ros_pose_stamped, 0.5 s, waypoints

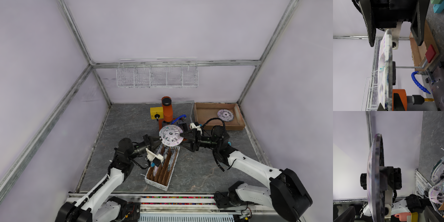R 253 -49 254, 24 97 -2, -4 -1 -100, 80. L 262 58 263, 38 -93 -1, -2 1 -100, 6. Camera -93 58 882, 66 -5 -75, -10 -99 -2
right_pose: {position: {x: 0.2526, y: -0.0486, z: 0.2539}, orientation: {x: -0.709, y: 0.098, z: -0.071, w: 0.695}}
right_gripper: {position: 0.0803}
left_pose: {position: {x: 0.2622, y: 0.0577, z: 0.2634}, orientation: {x: -0.142, y: 0.697, z: -0.690, w: 0.131}}
left_gripper: {position: 0.0058}

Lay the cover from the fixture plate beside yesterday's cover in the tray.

right_pose: {position: {x: 0.2646, y: -0.0398, z: 0.2650}, orientation: {x: -0.701, y: 0.098, z: -0.091, w: 0.700}}
right_gripper: {position: 0.0000}
left_pose: {position: {x: 0.2622, y: 0.0577, z: 0.2609}, orientation: {x: -0.145, y: 0.699, z: -0.688, w: 0.128}}
left_gripper: {position: 0.0000}
